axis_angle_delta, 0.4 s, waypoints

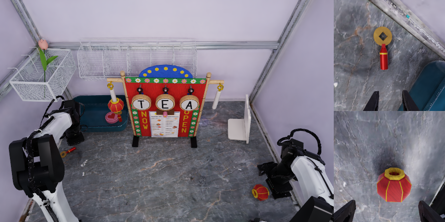R 179 -410 88, 2 -1 -100, -99 -13 -2, 80. L 415 440 79, 13 35 -93, 81 50 31, 32. Camera -57 18 817, 66 -4 -75, -3 -100 2

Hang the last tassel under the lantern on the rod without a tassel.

right position: -0.8 0.5 -0.1; rotation: 0.67 0.74 -0.06 1.5; gripper: 8.2
left position: -1.1 0.9 -1.7; rotation: 0.04 1.00 -0.06 3.6; gripper: 3.1
